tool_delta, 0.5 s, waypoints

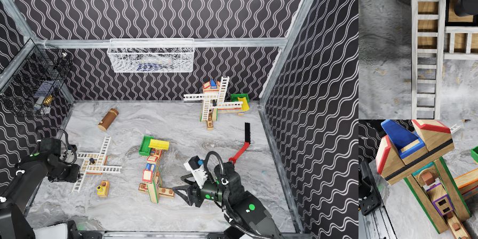R -4 678 250, -87 38 32, 47 40 79, 57. L -463 823 341, -1 98 21, 100 2 -4, 45. Camera 914, -1 79 62, 100 1 0

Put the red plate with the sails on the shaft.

R500500500500500500501 L508505513496504502501
